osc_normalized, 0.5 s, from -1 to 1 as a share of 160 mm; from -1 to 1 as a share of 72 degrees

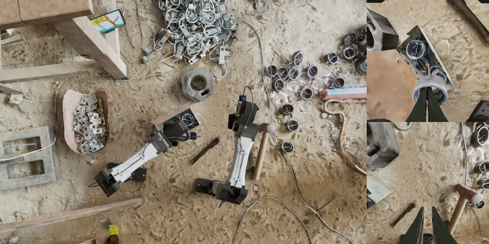R 349 -258 173, 23 -4 -97, 10 -99 7, 16. L 248 21 140, 25 -13 -96, -96 -13 -24, 5. Camera 215 -27 1444, 6 1 -100, 17 -99 0

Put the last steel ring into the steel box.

[-0.011, -0.027, -0.035, 0.002, 0.021, -0.019, 0.61, 0.029, -0.019, -0.243, 0.032, 0.001, -0.018, 1.00]
